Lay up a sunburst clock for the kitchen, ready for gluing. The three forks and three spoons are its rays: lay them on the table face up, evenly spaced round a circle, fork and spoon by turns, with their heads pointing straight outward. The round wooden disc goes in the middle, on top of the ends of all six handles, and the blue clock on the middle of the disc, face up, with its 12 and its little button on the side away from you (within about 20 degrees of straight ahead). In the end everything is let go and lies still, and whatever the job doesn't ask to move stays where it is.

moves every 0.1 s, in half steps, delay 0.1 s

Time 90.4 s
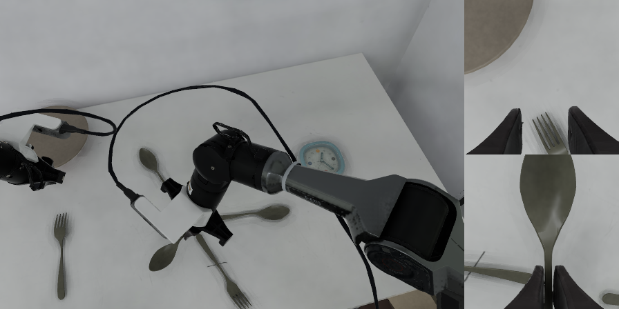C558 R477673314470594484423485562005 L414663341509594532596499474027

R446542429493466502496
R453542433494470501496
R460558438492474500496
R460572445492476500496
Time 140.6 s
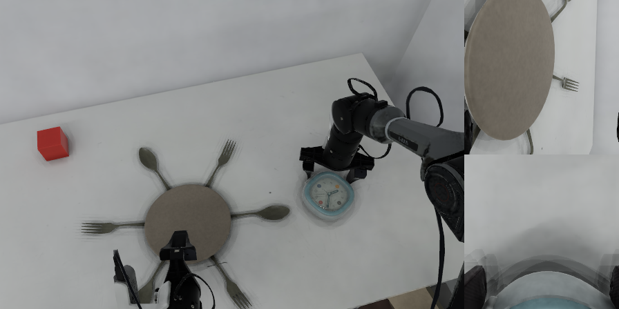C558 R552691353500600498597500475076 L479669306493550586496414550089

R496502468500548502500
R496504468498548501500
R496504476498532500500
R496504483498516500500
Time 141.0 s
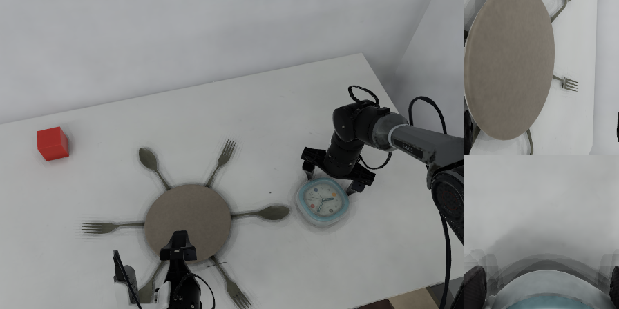C558 R552691349499600498587500450076 L479669305493550586496414550089

R506502501
R515498516
R516472518
R513448514
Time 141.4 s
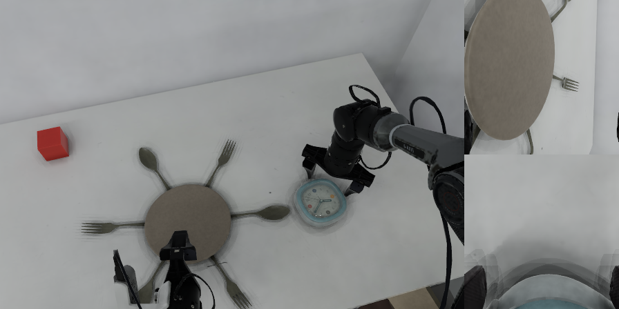C558 R552689352499600500586501449076 L479669305493550586496414550089

R511430499
R508418494
R506442493
R506470493
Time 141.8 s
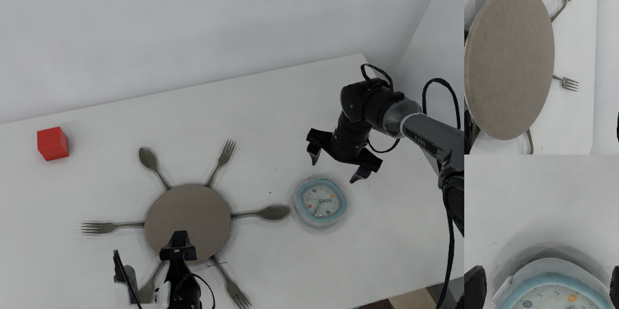C558 R553677353499600500586501449076 L479669305493550586496414550089

R506492493
R505498495
R505500495
R505500497
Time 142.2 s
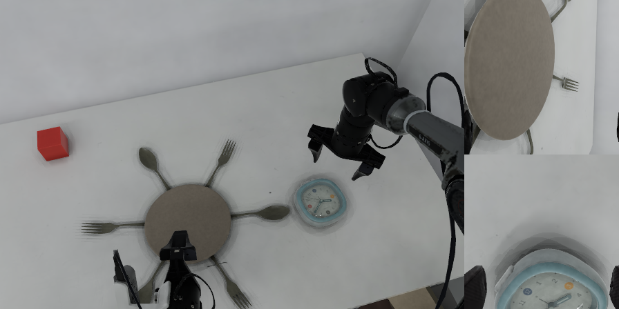C558 R553676352499600499586500449076 L479669305493550586496414550089

R503500497
R503500497
hold
hold
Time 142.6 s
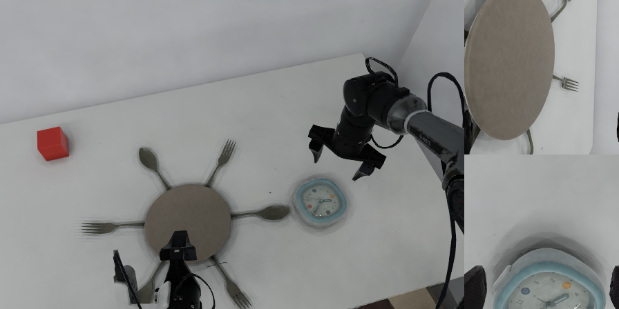C558 R553676352499600499587500450077 L479669305493551586497414551087

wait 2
R503500495500484502505 L514496510499514506493
R506500491501470504505 L529492517495528513493
R507502489501458506500 L542490523493540519500
R505504489500456508500 L547486528495544521500
R502504490501454511500 L549486529497544522500
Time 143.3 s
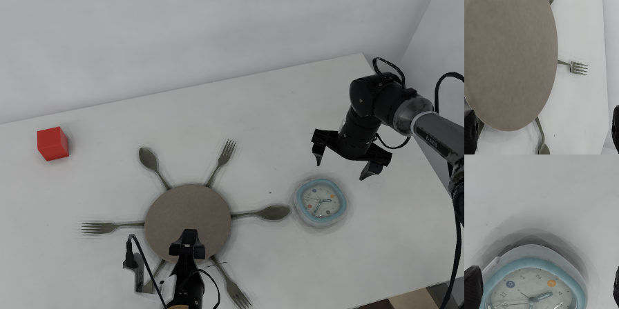C558 R555676350498600498595501468081 L483670308503554584514417553082

R500504490501454511500 L549486529497544522500
R500504492503454511500 L547488526499542522500
R500506492503454511500 L547490526498542524500
R500508492505456512500 L546492524498542524500
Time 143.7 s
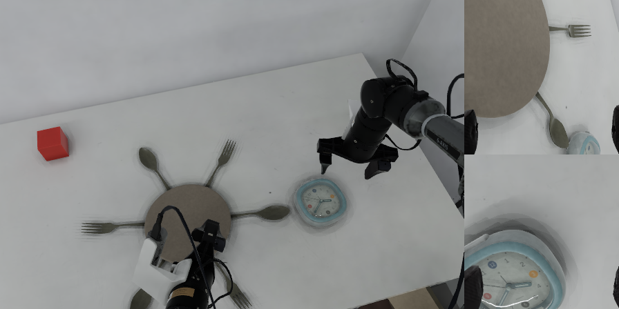C558 R557675348494600497600506495081 L490669312514557581537421549082

R498508491505456512500 L546494524498542526500
R498508491505456512500 L544494523500542525500
R498508493507456512500 L544494523500542525500
R498508493507456512500 L542494523502542523500
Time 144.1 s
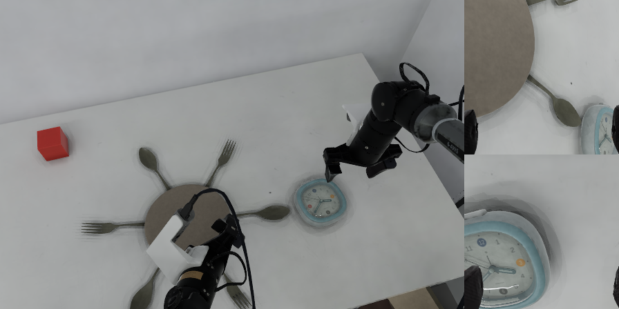C558 R559676346489599497596511524081 L496670316524562575562431537082

R498508493507456512500 L544494523502544523500
R498508493507456512500 L542494523502544523500
R496510491509458515500 L542492521503544521500
R496510491509458515500 L542490521503542519500
